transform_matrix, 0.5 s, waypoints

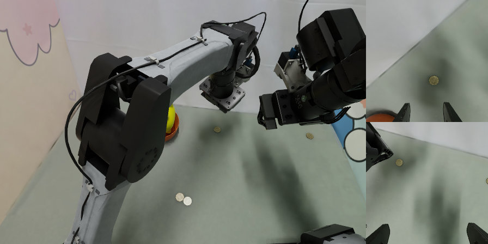R 264 -185 195, 36 3 -93, 8 -100 0, 88. L 375 -84 105, 18 -18 -97, -76 -65 -2, 39. Camera 3 49 561, 57 -4 -82, -4 -100 1
right matrix: 0.929 0.084 0.361 0.264 0.079 -0.996 0.030 -0.185 0.362 0.000 -0.932 0.195; gripper: 0.088
left matrix: 0.625 -0.760 0.180 0.375 -0.739 -0.650 -0.179 -0.084 0.252 -0.021 -0.967 0.105; gripper: 0.039

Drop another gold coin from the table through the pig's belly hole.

right matrix: 0.928 0.085 0.362 0.264 0.079 -0.996 0.031 -0.185 0.363 0.000 -0.932 0.195
left matrix: 0.560 -0.823 0.093 0.363 -0.812 -0.567 -0.134 -0.082 0.163 0.000 -0.987 0.043; gripper: 0.040
